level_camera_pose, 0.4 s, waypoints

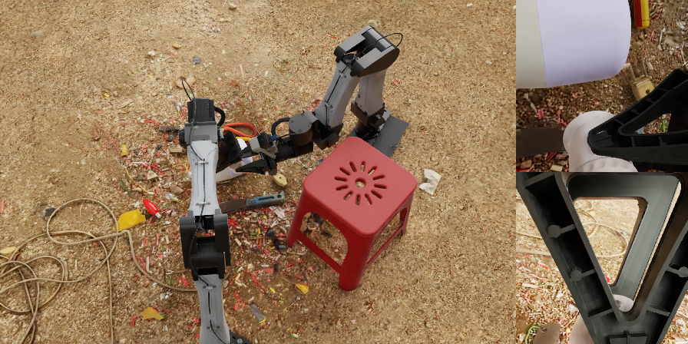R -51 1308 843, -96 10 -28, -29 -23 93, 32. L -65 1280 834, 33 88 33, 87 -42 25, 34. Camera 1452, 0 85 53, 100 0 0
R487827461404510472471477593032 L484820459533588533587458525034

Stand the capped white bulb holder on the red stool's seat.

R487827461404508472471478593022 L483820459533591524591477465027
